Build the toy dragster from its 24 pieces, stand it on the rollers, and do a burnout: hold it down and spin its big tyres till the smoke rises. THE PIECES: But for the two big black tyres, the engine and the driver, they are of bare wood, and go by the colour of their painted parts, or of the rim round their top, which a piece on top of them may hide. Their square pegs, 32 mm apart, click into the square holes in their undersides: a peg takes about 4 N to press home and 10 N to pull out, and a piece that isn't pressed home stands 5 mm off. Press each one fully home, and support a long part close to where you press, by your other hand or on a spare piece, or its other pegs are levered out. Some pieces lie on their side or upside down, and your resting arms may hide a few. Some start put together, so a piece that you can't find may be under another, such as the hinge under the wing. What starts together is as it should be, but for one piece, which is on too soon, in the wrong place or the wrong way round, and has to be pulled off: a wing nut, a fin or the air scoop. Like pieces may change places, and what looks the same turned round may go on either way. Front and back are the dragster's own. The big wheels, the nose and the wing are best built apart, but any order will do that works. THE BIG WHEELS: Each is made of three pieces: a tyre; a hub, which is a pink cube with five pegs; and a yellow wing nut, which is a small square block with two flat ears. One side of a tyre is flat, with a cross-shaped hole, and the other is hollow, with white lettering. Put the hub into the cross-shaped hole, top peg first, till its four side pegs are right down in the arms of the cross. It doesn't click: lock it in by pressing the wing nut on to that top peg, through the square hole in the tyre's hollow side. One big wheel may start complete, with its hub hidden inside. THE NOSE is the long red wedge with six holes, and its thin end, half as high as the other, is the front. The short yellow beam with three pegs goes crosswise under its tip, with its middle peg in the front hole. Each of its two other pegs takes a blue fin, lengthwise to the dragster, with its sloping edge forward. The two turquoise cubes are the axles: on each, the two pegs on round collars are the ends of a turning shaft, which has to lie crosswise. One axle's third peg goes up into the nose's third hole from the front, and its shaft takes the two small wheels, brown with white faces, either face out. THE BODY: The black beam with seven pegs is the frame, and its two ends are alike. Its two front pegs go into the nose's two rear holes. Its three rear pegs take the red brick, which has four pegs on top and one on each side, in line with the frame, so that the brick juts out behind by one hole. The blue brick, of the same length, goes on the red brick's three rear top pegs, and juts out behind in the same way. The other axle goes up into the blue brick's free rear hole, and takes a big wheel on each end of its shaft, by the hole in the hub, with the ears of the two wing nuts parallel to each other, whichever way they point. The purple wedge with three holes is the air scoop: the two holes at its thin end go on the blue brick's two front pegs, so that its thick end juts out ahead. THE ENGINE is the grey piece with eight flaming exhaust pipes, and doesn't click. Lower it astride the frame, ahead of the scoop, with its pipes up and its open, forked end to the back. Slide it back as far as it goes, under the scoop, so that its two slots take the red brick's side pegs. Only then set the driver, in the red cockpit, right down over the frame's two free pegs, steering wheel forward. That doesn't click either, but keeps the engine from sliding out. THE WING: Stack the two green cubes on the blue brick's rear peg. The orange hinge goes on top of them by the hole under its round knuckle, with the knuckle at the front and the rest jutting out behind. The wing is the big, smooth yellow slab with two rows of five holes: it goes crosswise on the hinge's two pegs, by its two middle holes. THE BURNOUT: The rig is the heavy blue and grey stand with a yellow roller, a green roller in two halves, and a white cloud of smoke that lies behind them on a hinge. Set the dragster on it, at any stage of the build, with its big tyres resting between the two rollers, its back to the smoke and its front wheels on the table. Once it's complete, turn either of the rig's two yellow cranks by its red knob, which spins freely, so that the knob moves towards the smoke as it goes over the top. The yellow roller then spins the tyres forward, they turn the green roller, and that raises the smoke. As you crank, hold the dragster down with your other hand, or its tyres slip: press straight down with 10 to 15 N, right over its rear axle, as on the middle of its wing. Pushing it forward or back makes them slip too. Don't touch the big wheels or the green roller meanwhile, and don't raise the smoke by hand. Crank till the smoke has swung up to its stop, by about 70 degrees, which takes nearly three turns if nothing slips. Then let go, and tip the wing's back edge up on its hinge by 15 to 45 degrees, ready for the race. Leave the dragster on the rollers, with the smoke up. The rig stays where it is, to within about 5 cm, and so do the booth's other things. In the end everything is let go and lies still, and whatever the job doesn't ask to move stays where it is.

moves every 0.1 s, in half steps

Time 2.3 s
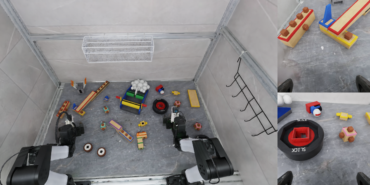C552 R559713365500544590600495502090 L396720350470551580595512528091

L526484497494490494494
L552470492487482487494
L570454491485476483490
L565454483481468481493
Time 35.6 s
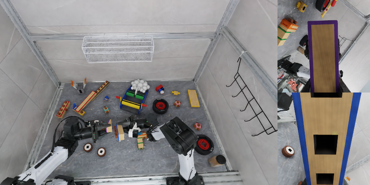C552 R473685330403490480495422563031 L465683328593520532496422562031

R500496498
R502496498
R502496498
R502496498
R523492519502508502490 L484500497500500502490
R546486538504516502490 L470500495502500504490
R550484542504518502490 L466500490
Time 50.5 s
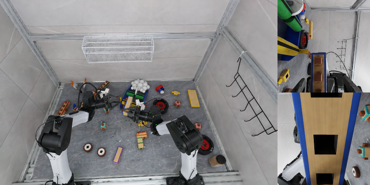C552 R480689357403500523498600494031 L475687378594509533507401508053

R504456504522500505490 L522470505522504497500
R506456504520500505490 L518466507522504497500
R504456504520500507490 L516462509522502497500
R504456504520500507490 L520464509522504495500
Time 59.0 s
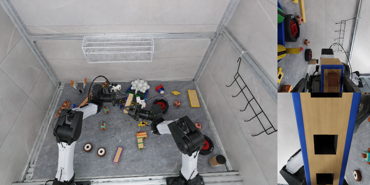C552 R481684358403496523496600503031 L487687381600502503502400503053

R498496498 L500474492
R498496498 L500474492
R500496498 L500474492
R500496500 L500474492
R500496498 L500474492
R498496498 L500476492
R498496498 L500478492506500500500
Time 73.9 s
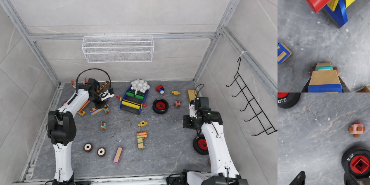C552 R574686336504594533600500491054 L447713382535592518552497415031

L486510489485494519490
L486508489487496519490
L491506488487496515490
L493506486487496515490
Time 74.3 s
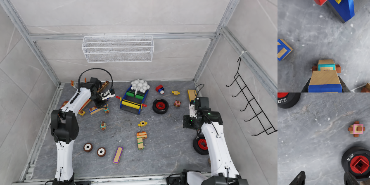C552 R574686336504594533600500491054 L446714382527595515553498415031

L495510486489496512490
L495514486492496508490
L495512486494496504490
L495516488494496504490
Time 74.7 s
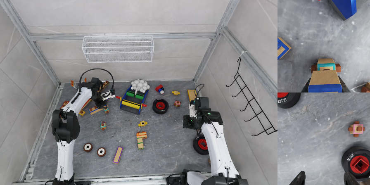C552 R574686336504594533600500491054 L446715382525596513553498415031

L496518490494496502490
L496514494
L498516494
L498516492
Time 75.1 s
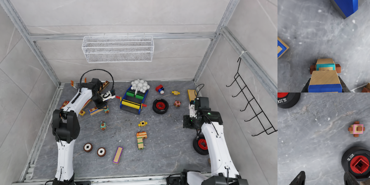C552 R574686336504594533600500491054 L445716381524596512553497415031

L496512494
L498508494
L498508494
L498508494
L498508494
L498508494
L496508494
L496508494
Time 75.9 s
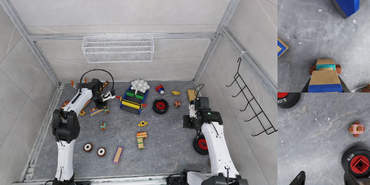C552 R574686336504594533600500491054 L445717381524596512554497416031

L498508494
L498508494
L498506494
L498506494
L494502494
L492498494500498500490
L492500494
L494500496
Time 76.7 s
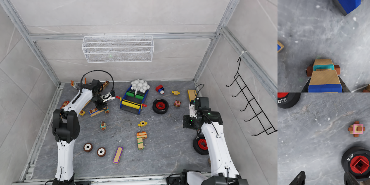C552 R574686336504594533600500491054 L445718380524596511554496416031

L498492500
L498492500
L498492500
L498490500
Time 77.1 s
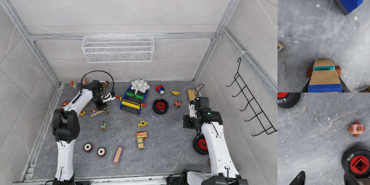C552 R574686336504594533600500491054 L445719380524596511554496416031

L500488500
L498488500
L498488500
L498488500
L498488498
L498486500
L498486500
L498486500
L498486500
L498486500
L500486500
L496506494498500502490
L495526488492500504490
L491536482490500506490
L489546475486500507490
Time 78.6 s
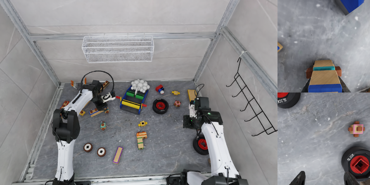C552 R574686336504594533600500491054 L445720380524596511554496416031

L484564463477500511490
L476580449469498515490
L476584449471498515490
L478586451471498513490
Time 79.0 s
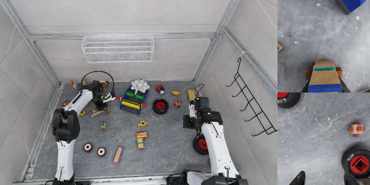C552 R574686336504594533600500491054 L445720381524596511554496416031

L487556469482500507490
L495528488492500502490
L502504500500500498490
L508484510506500496490
L508484510506500496490
L506484510506500496490
L504490506
L502496504502500498490
L502502502
L502502500500500498490
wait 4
L508502498502502492490
L512502495503504486490
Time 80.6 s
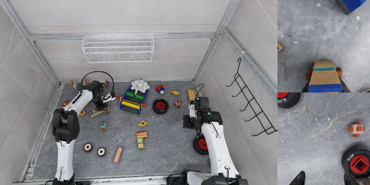C552 R574686336504594533600500491054 L445720381525596512554497416031

L510502494505506484490
L510502492505506484490
L510500492505508486490
L510500492507508486490
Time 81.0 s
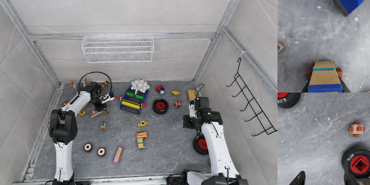C552 R574686336504594533600500491054 L445720380530594515554496416031

L508500492507510486490
L508500492507510486490
L508500492507510488490
L508500492507508488490
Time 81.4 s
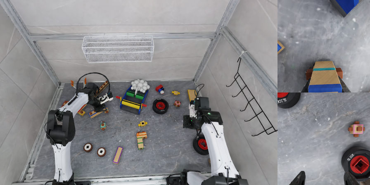C552 R574686336504594533600500491054 L444720380535592519553497415031

L506500492507508488490
L506500492507506488490
L506498492507506488490
L506498492505506488490
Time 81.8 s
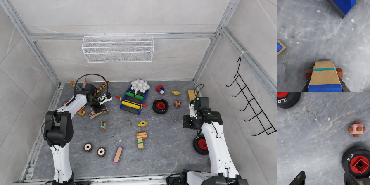C552 R574686336504594533600500491054 L444720380539589522553498415031

L506498492505506488490
L506498492505506488490
L506498492507506488490
L506498492507506488490
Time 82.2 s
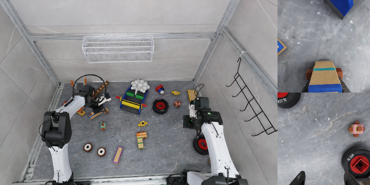C552 R574686336504594533600500491054 L443720380544587524552498415031

L506498492507506488490
L506498492507506488490
L506496492507506488490
L504496492506506490490
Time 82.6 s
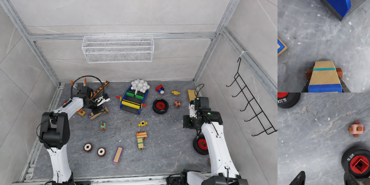C552 R574686336504594533600500491054 L443720379548584527552498415031

L506496492504506492515
L506496492502504494515
L508496492502506496513
L508490498504506496500
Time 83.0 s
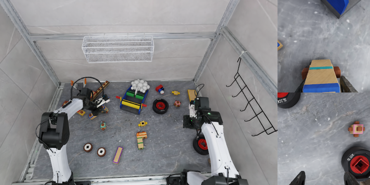C552 R574686336504594533600500491054 L443721378549583526552497415044

L508486502506506496500
L508484502506504496500
L508486502504504496500
L508484502504504496500
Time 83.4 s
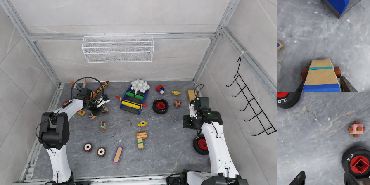C552 R574686336504594533600500491054 L443722378549583527552497415044

L498468490500504496500
L491454476496504496500
L479428469496504496500
L471402469500504496500
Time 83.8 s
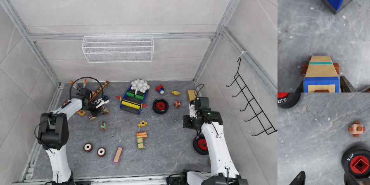C552 R574686336504594533600500491054 L441720375549584523552494415045

L470404453506502496500
L477420433508500496500
L491448432
L489464427500494500500
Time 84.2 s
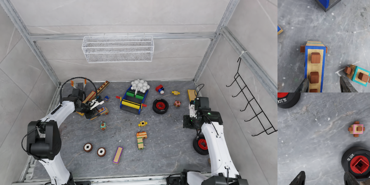C552 R574686336504594533600500491054 L437711366548584526554495416045

L481468431498484504500
L479470439498482504500
L488468495502472508505
L500478544504464510505
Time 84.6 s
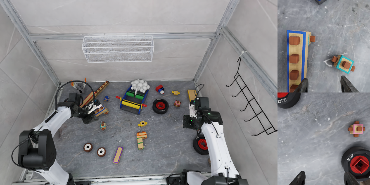C552 R574686336504594533600500491054 L435708358544585528561494421048

L505492562500456510505
L507492572500450510500
L501496574498446510505
L497496572496442510500
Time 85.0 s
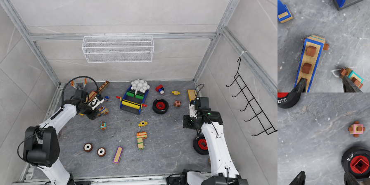C552 R574686336504594533600500491055 L437709366533588534577495436053

L495498562491442512500
L494502552487442513500
L494506554487444513500
L493512556487446513500
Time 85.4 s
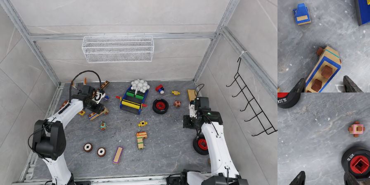C552 R574686336504594533600500491055 L439710376520591536590497457054

L497516568489458512500
L499518576492470510500
L493518562494480510500
L491518556498484508500
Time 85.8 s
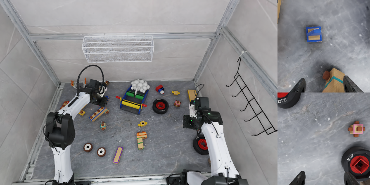C552 R574686336504594533600500491055 L441713388513592536595498469054

L492508548500488504500
L494494554504492502500
L496492552506494502500
L496496542504494502500
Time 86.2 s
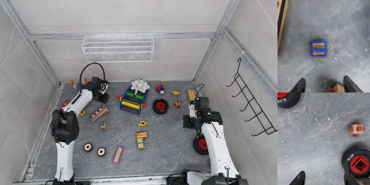C552 R574686336504594533600500491055 L442714396513591538596498472054

L494502534502494502500
L493504528502494504500
L491506520
L491508514
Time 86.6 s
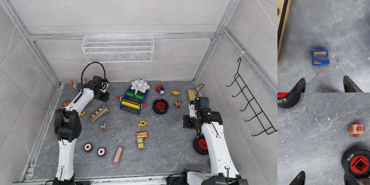C552 R574686336504594533600500491055 L442716400513591539596498473054

L491510514
L493506514
L493506516
L493504518
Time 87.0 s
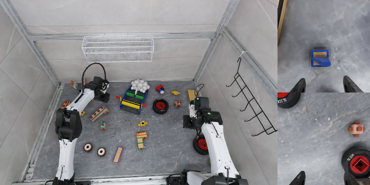C552 R574686336504594533600500491055 L442718400513592537596498473054

L493500518
L495496518506498502500
L495492518506498502500
L495490518506498502500
L493490518506498502500
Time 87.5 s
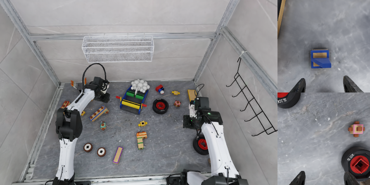C552 R574686336504594533600500491055 L442719400513592537596498473054

L493492518506498504500
L493492516506498504500
L493492516506498504500
L493492516506498504500
L493492516506498502500
L493492516506498502500
L493492516506498502500
L491492514506498504500
L491492514504498504500
L493494514
L493494512
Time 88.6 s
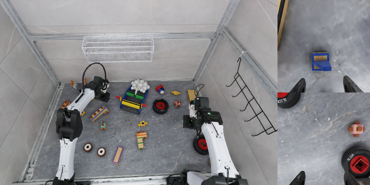C552 R574686336504594533600500491055 L443718401513591539596498473054

L494498506
L492498504
L492498504
L492498504
L492498504
L492498504
L494498504
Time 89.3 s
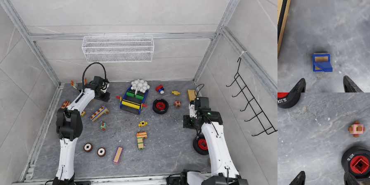C552 R574686336504594533600500491055 L442718402512591539596499473054

L494500502
L496500500
hold
hold
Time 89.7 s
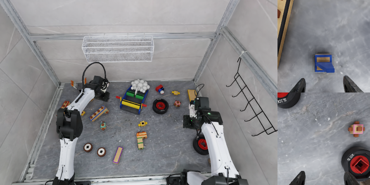C552 R574686336504594533600500491055 L442718402511591540597500474054

hold
hold
L496512504500498500500
L491524512
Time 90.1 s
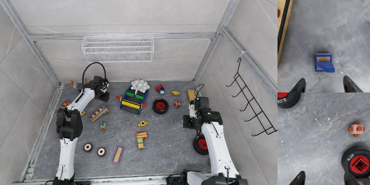C552 R574686336504594533600500491055 L442719402511591539597500474054

L493532516
L497532520
L503518520
L507508522508500498500
